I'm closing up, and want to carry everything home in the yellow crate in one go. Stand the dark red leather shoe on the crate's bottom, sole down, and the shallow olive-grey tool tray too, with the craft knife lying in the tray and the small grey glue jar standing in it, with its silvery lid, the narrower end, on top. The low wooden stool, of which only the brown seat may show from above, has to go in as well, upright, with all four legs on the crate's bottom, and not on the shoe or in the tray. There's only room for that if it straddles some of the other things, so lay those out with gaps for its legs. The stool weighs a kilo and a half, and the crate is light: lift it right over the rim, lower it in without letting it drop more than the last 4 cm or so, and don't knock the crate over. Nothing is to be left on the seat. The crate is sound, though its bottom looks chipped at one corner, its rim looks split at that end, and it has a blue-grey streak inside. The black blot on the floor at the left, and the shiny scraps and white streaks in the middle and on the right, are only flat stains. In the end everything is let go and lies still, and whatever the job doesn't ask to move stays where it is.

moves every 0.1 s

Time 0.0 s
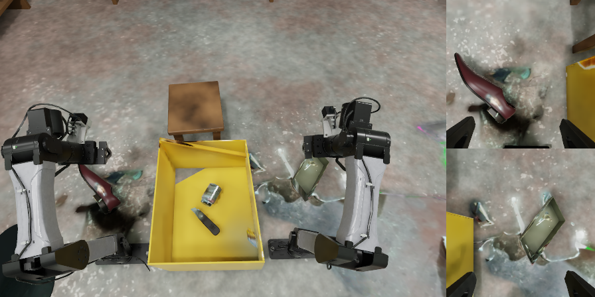C559 R580659346501588547600498503092 L399658342501589545600497505092

R482501498500499501500
R464501496501497503500
R446502492501494504500
R442500489503493504500
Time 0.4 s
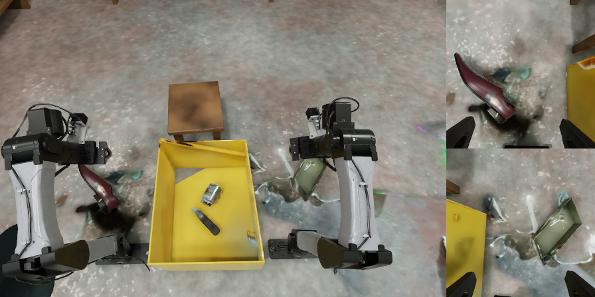C559 R566661345494589545599501513092 L399658342501589545600497505092

R443497487504493504500
R444497487505494504500
R444497488505494504492
R444498488505494505492
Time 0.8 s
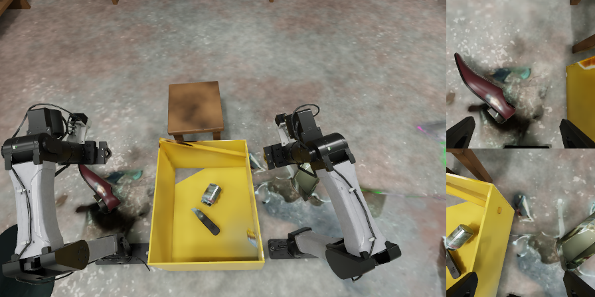C559 R547662341485589544596503527089 L399658342501589545600497505092

R444498488505494505491
R443500488505494506495
R442505488505494506493
R441511489504495505495
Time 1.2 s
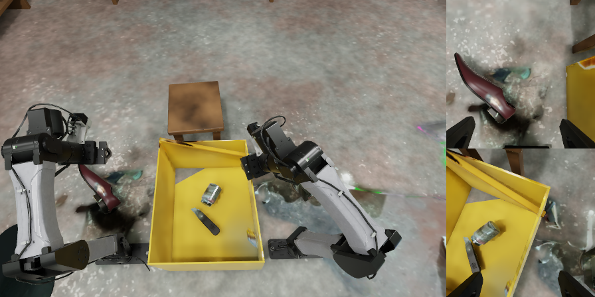C559 R527663334474586543591506542078 L399658342501589545600497505092

R442518488502495504493
R443521487502496504495
R448527484501496503493
R451530482500496502495
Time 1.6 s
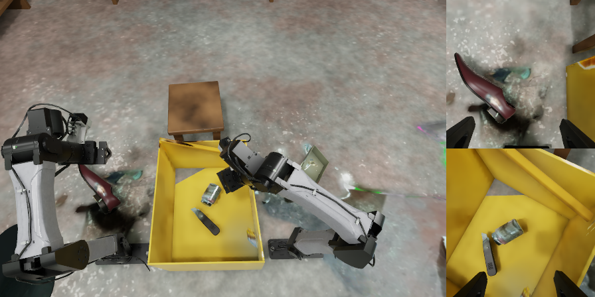C559 R506673326468587538584508554068 L399658342501589545600497505092

R457536480499497501493
R461541478498497499495
R469546474497497496493
R474548472496496494495
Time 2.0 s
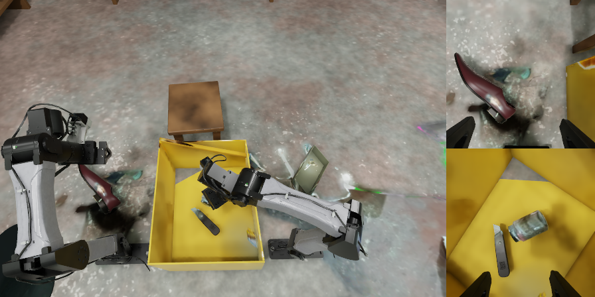C559 R495688316469590530579507561060 L399658342501589545600497505092

R481548468496495492493
R485547465496494491495
R487541465496493492500
R488537468497493493500
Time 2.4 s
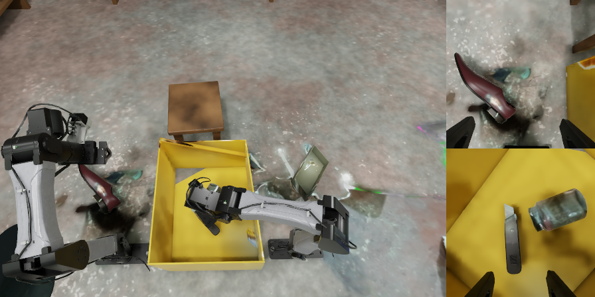C559 R490702304477595522573502568054 L399658342501589545600497505092

R495534478498496494500
R501535485498498494500
R503524493498500495500
R501514496499501497500
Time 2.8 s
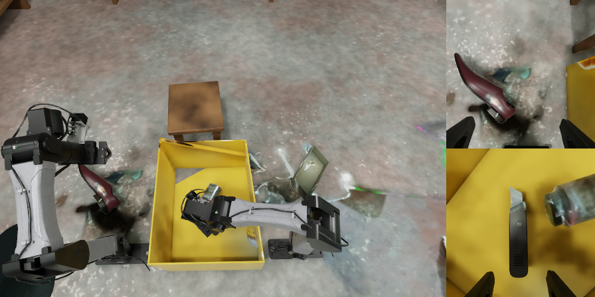C559 R490711299482596519570499571054 L399658342501589545600497505092

R499505498
R500502498
R501503498
R502503498
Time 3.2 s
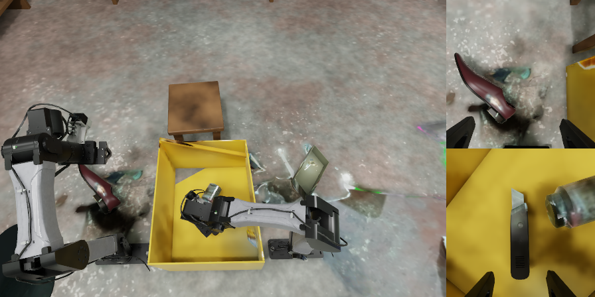C559 R489712299481596519570499571054 L399658342501589545600497505092

R502503498
R502503498
R502503499
R502502500
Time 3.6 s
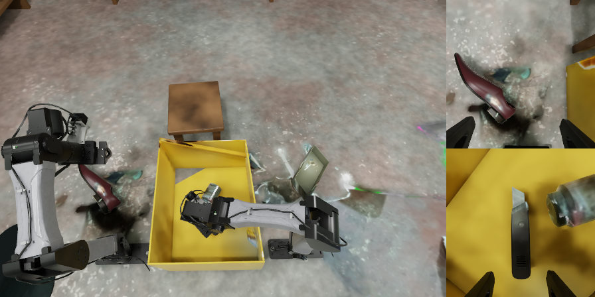C559 R489712299482596519571499571054 L399658342501589545600497505092

R502501500
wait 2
R497509501500500502500
R492518502500500503500
R491524502500500503500
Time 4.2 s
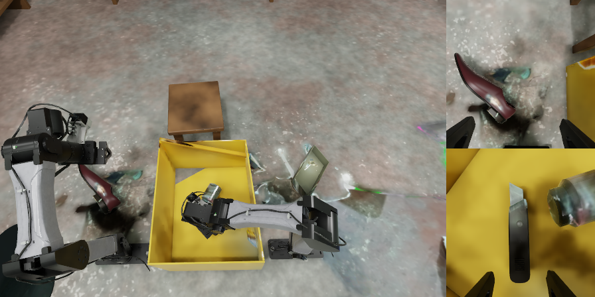C559 R490716299483597519571499571054 L399658342501589545600497505092

R489523503501500503500
R489516503501500504500
R490512503501500504500
R492509503501500504500
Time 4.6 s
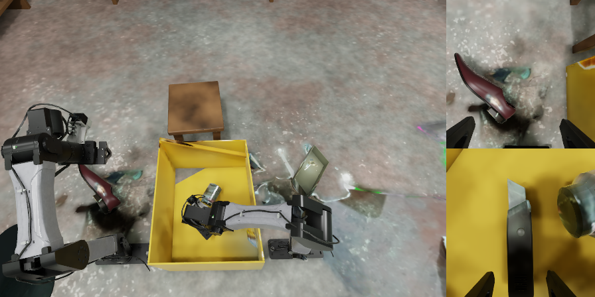C559 R489723299483597519571499570054 L399658342501589545600497505092

R493509503
R495509503500500502500
R494505503
R496505502
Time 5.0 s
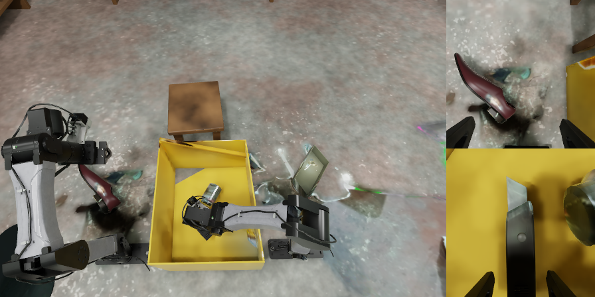C559 R489726299483597519571499570054 L399658342501589545600497505092

R497505501500499501500
R498507502
R498506502
R497503501
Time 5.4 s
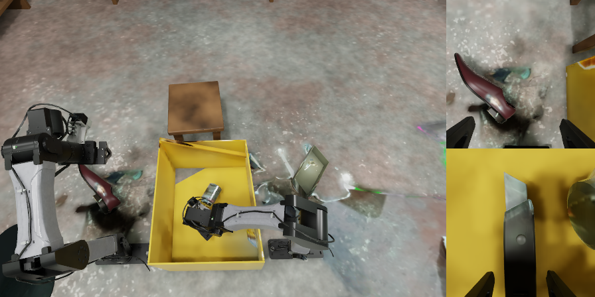C559 R489728299483597519571499570054 L399658342501589545600497505092

R496501501
R496499501
R496499502
R497499501
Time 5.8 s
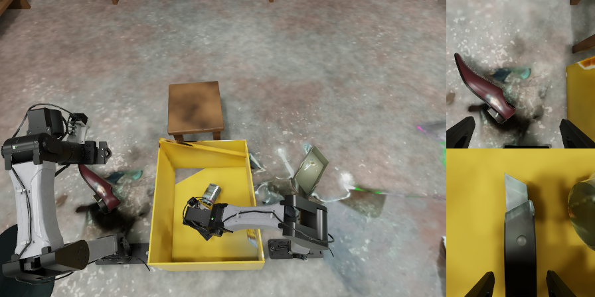C559 R489728299482597519571499570054 L399658342501589545600497505092

R497499501
R498499501
hold
hold
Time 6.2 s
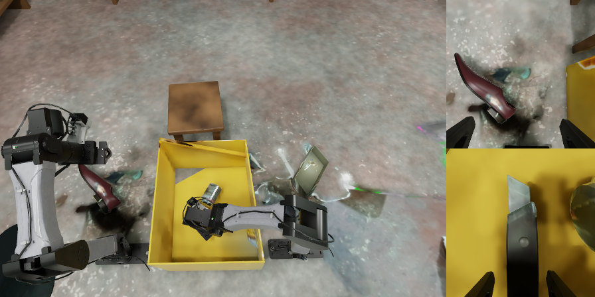C559 R488728299482597519571500571054 L399658342501589545600497505092

hold
R500500501500500499460
R500500501500500500460
R500499501500500500466
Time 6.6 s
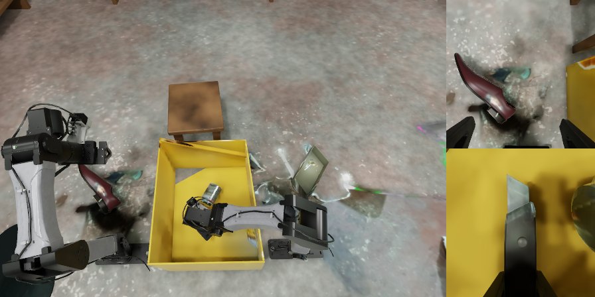C559 R488728299482597519570500571030 L399658342501589545600497505092

R499499501500500500472
R499499501500501500471
R499499501500501500472
hold
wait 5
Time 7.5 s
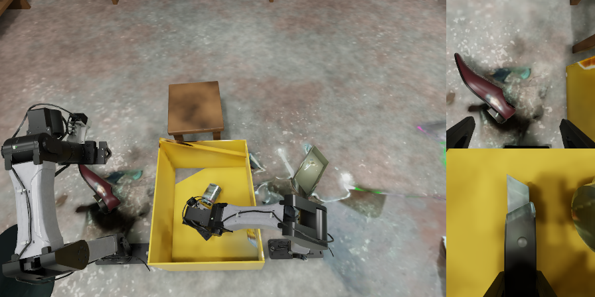C559 R488728299482597518570500571030 L399658342501589545600497505092

hold
hold
R507486499500502497490
R515473497499503494490
R516454497498506496490
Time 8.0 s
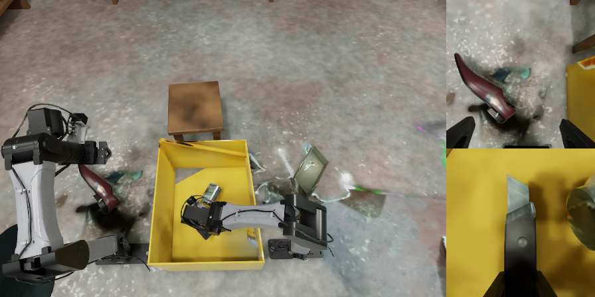C559 R488726299484597518571499571030 L399658342501589545600497505092

R517441497498509499490
R520429499498512503490
R523424499497513505490
R530426504497515505490
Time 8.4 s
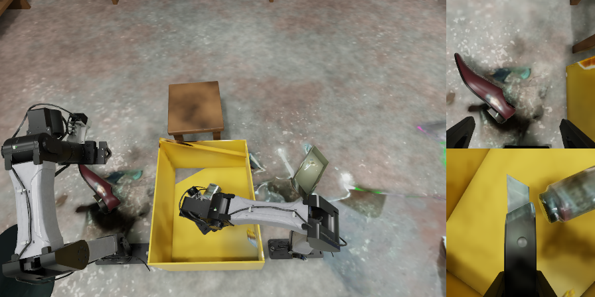C559 R490705300482597519578503562030 L399658342501589545600497505092

R535429506496516505490
R541435513496517504490
R543438517497518505490
R547444521497519505490
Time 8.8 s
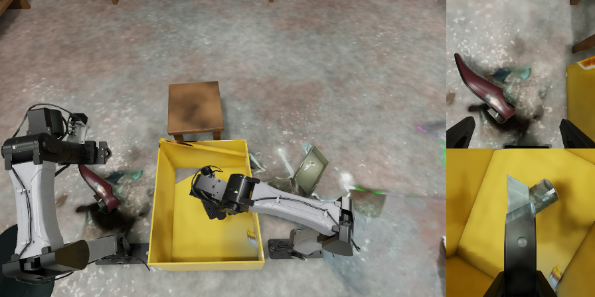C559 R498685308479595521588510546030 L399658342501589545600497505092

R549448523497519505490
R552453525498520505490
R553457525499520505490
R555464526500521506490
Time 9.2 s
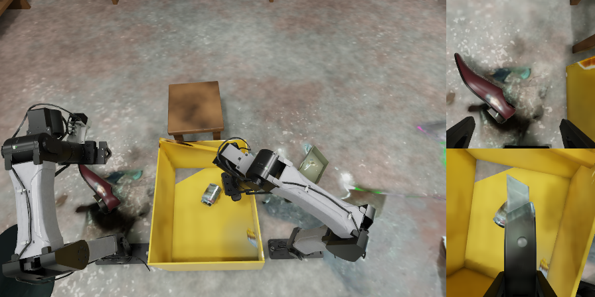C559 R513672320480595526596514522030 L399658342501589545600497505092

R555469527501521506490
R557482527501522504490
R557492527501521503490
R556505524501520500490
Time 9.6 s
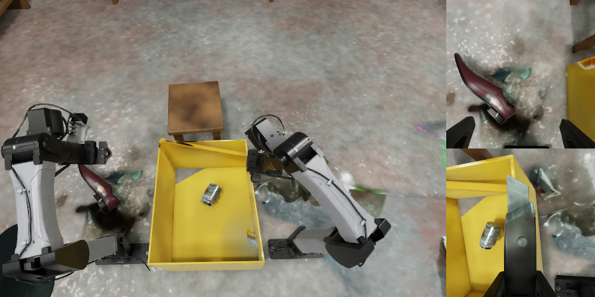C559 R532667333486594532598517491030 L399658342501589545600497505092

R556516522500519498490
R553527520499517497490
R551529523501517497490
R549530524502516497490
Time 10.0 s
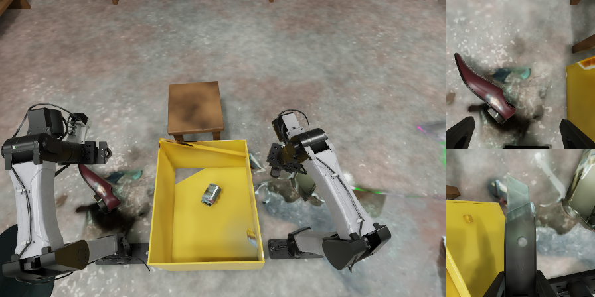C559 R552677340499596527593510465030 L399658342501589545600497505092

R549529525504516497490
R550530526505516497490
R551532526504516495490
R552534527504515494490
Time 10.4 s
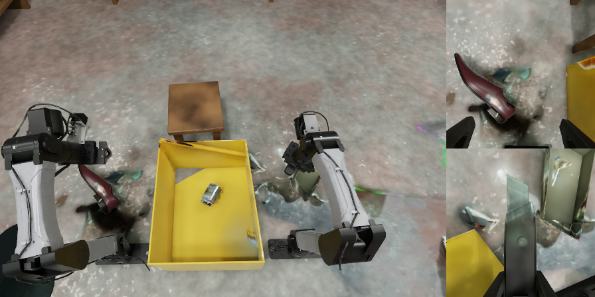C559 R569688345507597524582508444030 L399658342501589545600497505092

R553536528503515494490
R555539525503515494490
R555539523503515493490
R551539518503513494490
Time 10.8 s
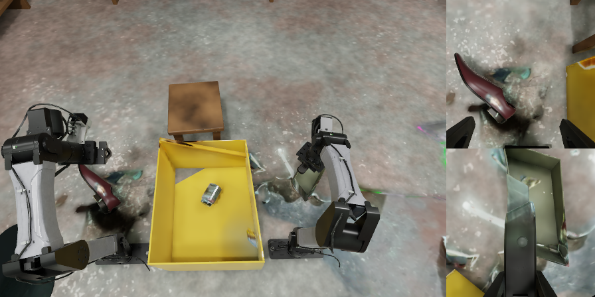C559 R587701351515597519569504428030 L399658342501589545600497505092

R546538515502512494490
R532537506500507495490
R519536499498504496490
R508524497499500497490
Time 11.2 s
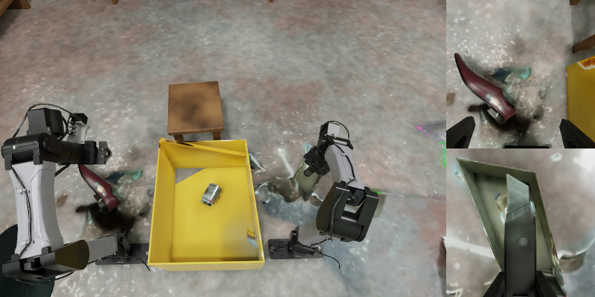C559 R596713352518597514561500420030 L399658342501589545600497505092

R504512499501499497490
R503503501502498496490
R502502500502498496490
R501502497500498497490
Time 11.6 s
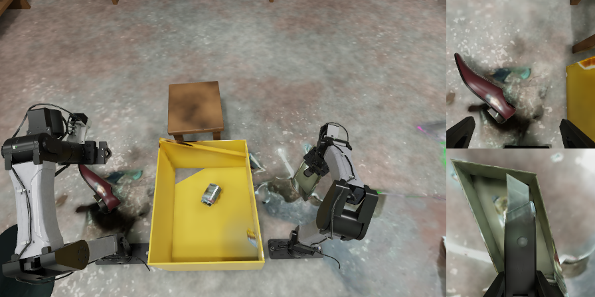C559 R597715352519597515560501420030 L399658342501589545600497505092

R501502496500498497490
R500500497500498497490
hold
R500496500
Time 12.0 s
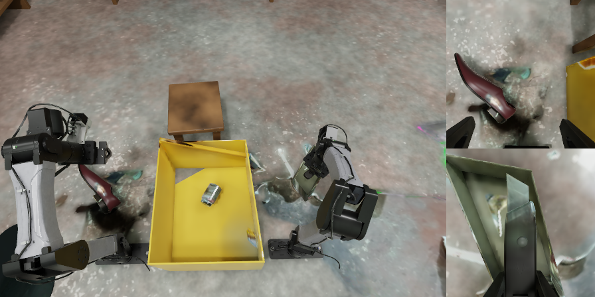C559 R598716351520597513561498421030 L399658342501589545600497505092

R501495501
R500496501
R499497501
hold
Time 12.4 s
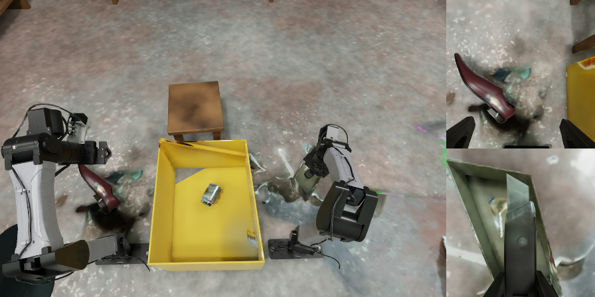C559 R598715351521597515561499421030 L399658342501589545600497505092

hold
hold
R498506504501499500490
R497511508503497500490
R497518507503497500490
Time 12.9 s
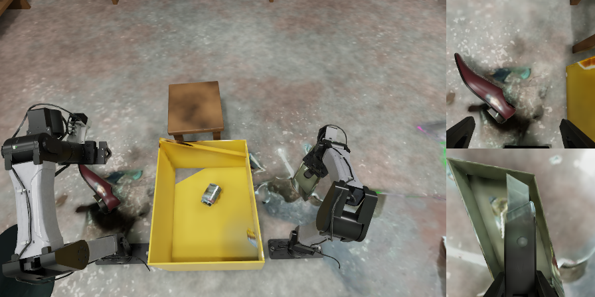C559 R598717352522596516562499422030 L399658342501589545600497505092

R498522506
R499524506
R499525507
R499527504499500501490
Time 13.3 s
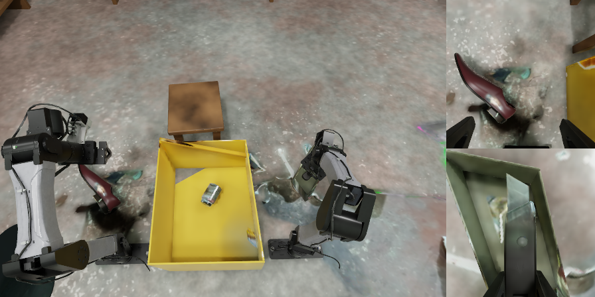C559 R597722352522596519563501422030 L399658342501589545600497505092

R498530500
R497526495497500502490
R496522492
R497515495
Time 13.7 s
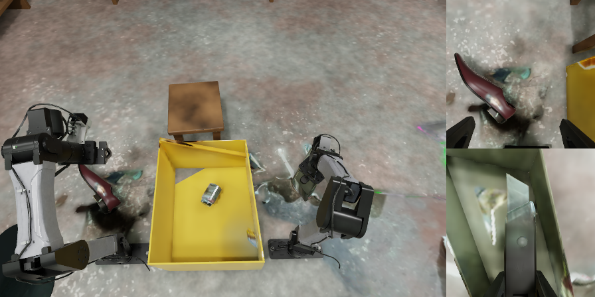C559 R597728350522596517563500422030 L399658342501589545600497505092

R497513495
R497511496
R497511495500500501490
R497510495
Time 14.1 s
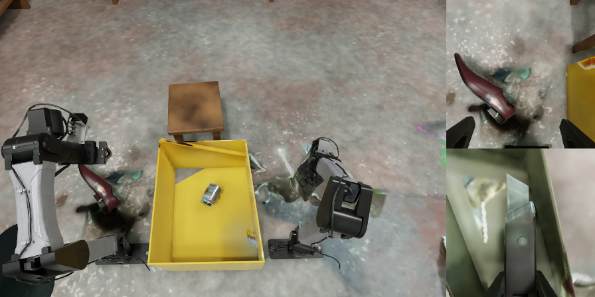C559 R596731348521596516563499422030 L399658342501589545600497505092

R497509496
R497508498500500501490
R498506499
R498504501
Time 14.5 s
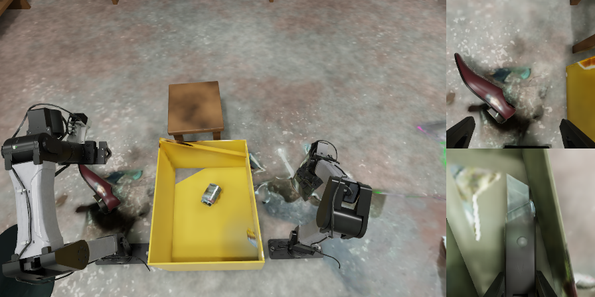C559 R596733346521596516563499422030 L399658342501589545600497505092

R499504501
R499503501
R498503500
R498503500
R498503500
R498503499
R499503499
R499503499499500501514
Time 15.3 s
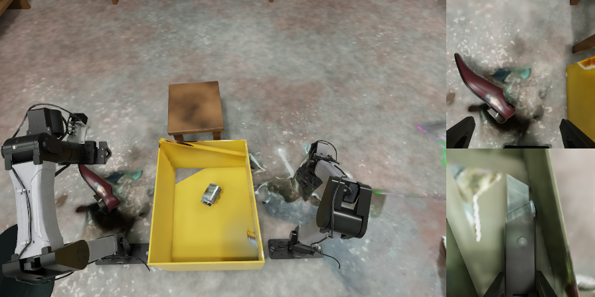C559 R596733346521596516563499422030 L399658342501589545600497505092

R499502500499500501510
R499502500499500501509
R499502500
R499502500
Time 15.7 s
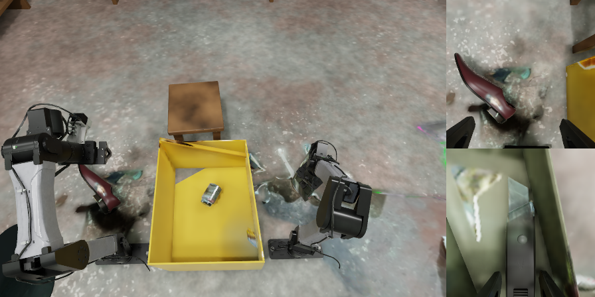C559 R596734346521596516563499422040 L399658342501589545600497505092

R499502500
hold
hold
hold
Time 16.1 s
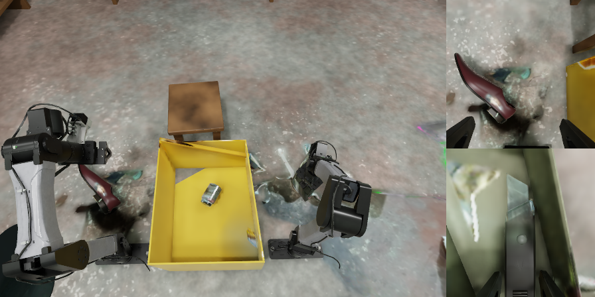C559 R595734346521597515563499422040 L399658342501589545600497505092

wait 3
R498490494497499501500 L487512503500488502500
R497481487494498501500 L473523507500476505500
R494467490494493499500 L467534505499470506500
R491456493495488498500 L464534504500468507500
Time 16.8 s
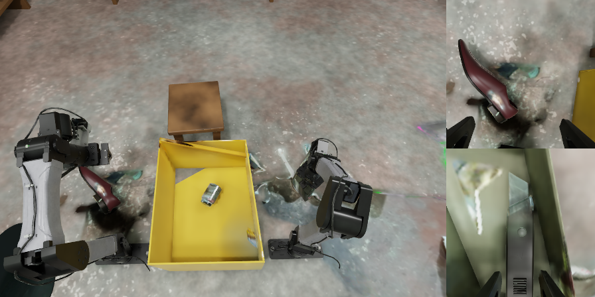C559 R594730346520597513565497424040 L394669343492592539597499522092

R484450497497480496500 L465532502502468508500
R479450497496475494500 L465532501503468509500
R475456492494471493500 L464533500503468509500
R475459490493470492500 L464534500503468509500
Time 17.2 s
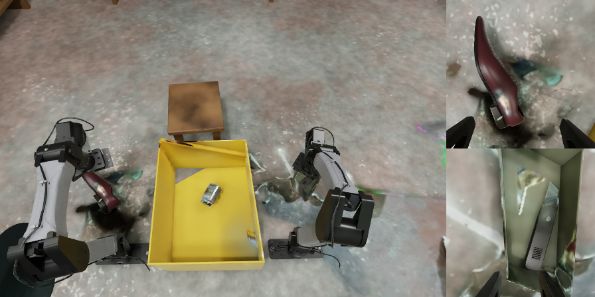C559 R586716349518597518582495443040 L386683342477593530588507548092

R478461488494469490500 L464535499503468509500
R479461487495469490500 L465538498502468510500
R480460487495469489500 L467542498501472509500
R481460487496469489500 L470544497500475508500
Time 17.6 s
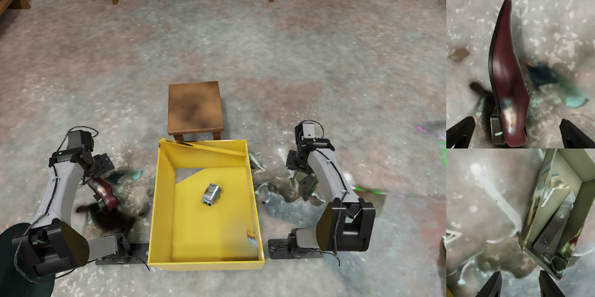C559 R577705349518596520595488472040 L379698340465591520572513569092

R481460488496469489500 L475540494498481506500
R481461486497470489500 L480535492497486505500
R481460487497470489500 L486521494499491504500
R481460487498470489500 L489509496500494504500
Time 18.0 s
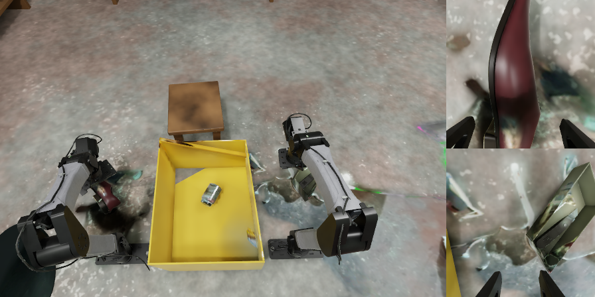C559 R567694349517595524598482504040 L375709338461591513563516576092

R480460489499470489500 L491501499500496504500
R480461489500470489500 L492499498500497503500
R478462490500470489500 L493500496499497503500
R478463492500470489500 L493500495498497503500
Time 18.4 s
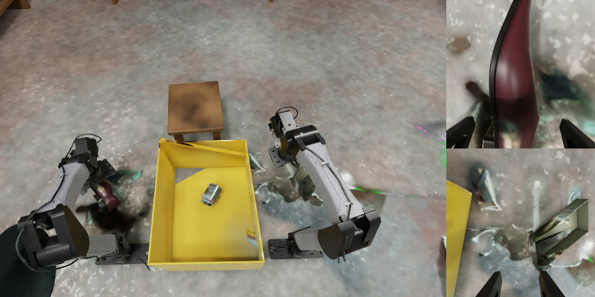C559 R557682349514594532591475534040 L374709339460590514562516577092

R475466493501470488500 L495501496498497502500
R474472494500470488500 L497501496
R471477493500470487506 L498501497
R470478494501471487506 L499500498
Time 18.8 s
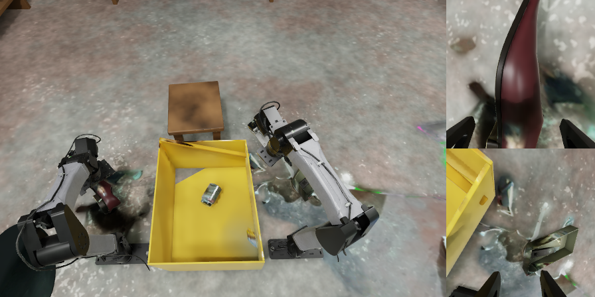C559 R546673349509593537576469557042 L373709338458590512560518578092

R468482492502471487509
R467485492502472487506
R466490490502472487508
R464494489502472487506
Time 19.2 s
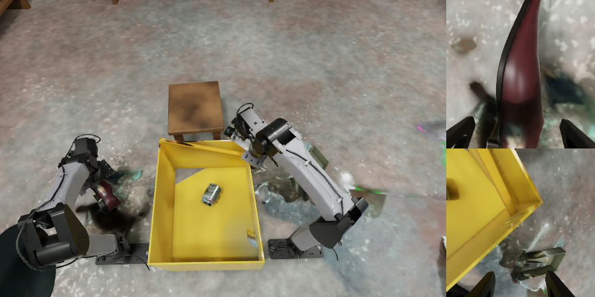C559 R529668347504591541548462579054 L373709338458590512560518578092

R464499486502471486508
R465501486502472486506
R467504485502472485508
R469506484503472484506
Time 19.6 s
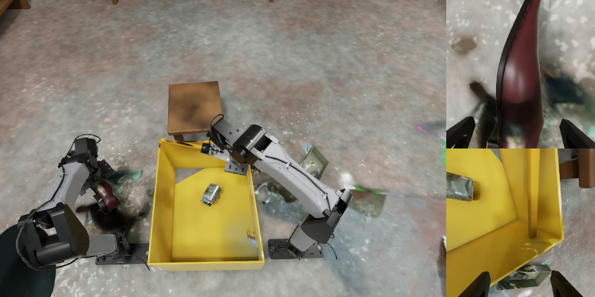C559 R515669342500591541521459589063 L373709338458590512560518578092

R474509484503472483508
R477512484502473483506
R481514486502474482508
R483515487502474481506
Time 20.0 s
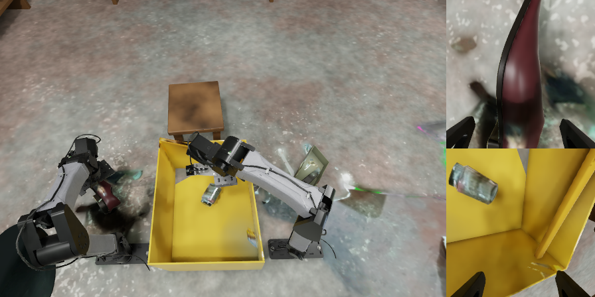C559 R504674336501591541488460591073 L373709338458590512560518578092

R485517488502474480508
R487518488502474480506
R489520489502474479508
R489521489502474478506
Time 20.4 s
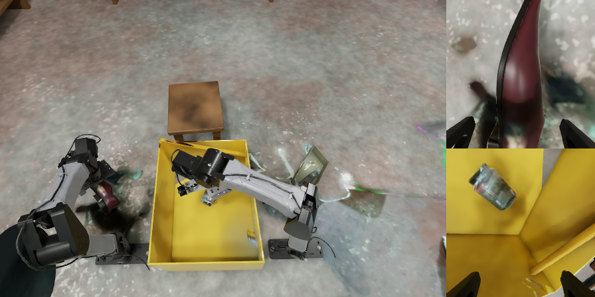C559 R497681330505591540458465584083 L373709338458590512560518578092

R489524489502474478505
R489525489502474477500
R490526489502474478500
R489527489503474478500
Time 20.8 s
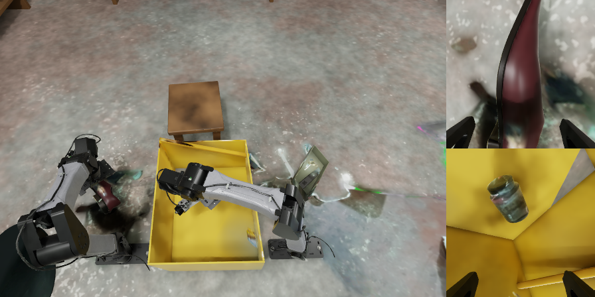C559 R490690324512590541429479568088 L373709338458590512560518578092

R487530489503475480500
R484533489503476481500
R494536493503482483500
R505538498502487483500
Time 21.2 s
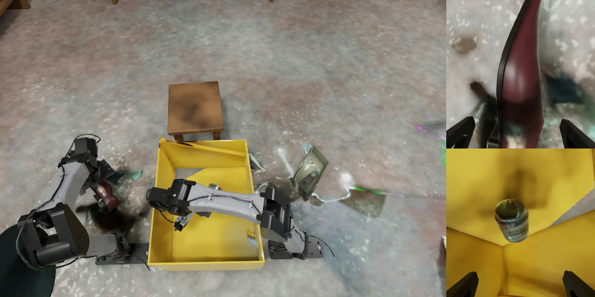C559 R484699320516589544415489552088 L373709338458590512560518578092

R510526503502492487500
R508514505503495492500
R506505506503497495500
R508503505503498495500
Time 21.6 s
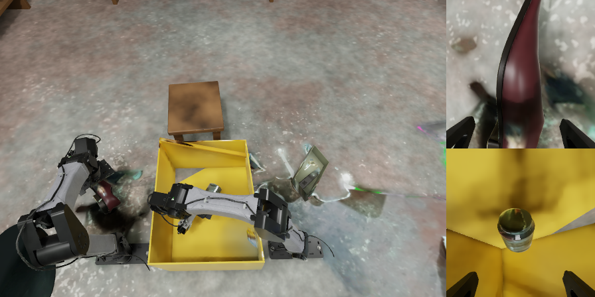C559 R484705319519588544412495547088 L373709338458590512560518578092

R508503505503498495500
R509502505503498495500
R508502504502499496500
R505500503502499497500
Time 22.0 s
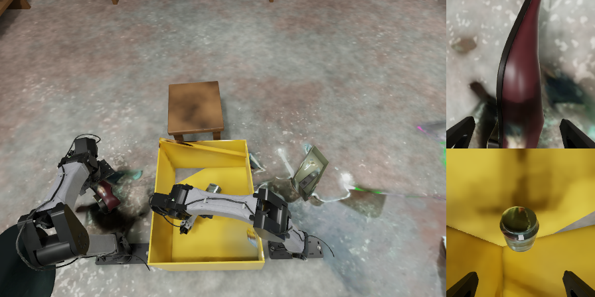C559 R486705320521586546411497546088 L373709338458590512560518578092

R503499501
R502499500
R502500500
hold
